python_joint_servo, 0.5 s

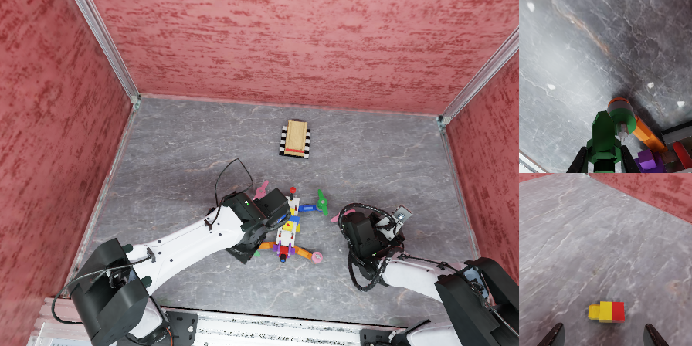R joints 29 95 26 13 60 51, 311 -302 47, 66 -62 -41, -68 -73 1, 57. L joints -47 95 68 -62 0 -106, 201 94 82, 1 1 -100, 86 -51 0, 25. Camera 25 54 827, 47 3 -88, 8 -100 1
right.servo_j([0.504, 1.653, 0.448, 0.231, 1.045, 0.895])
right.gripper.move(0.057)
left.servo_j([-0.815, 1.665, 1.190, -1.090, -0.007, -1.849])
left.gripper.move(0.025)

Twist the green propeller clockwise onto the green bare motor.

right.gripper.move(0.059)
left.servo_j([-0.817, 1.638, 1.174, -1.101, -0.006, -1.853])
left.gripper.move(0.013)
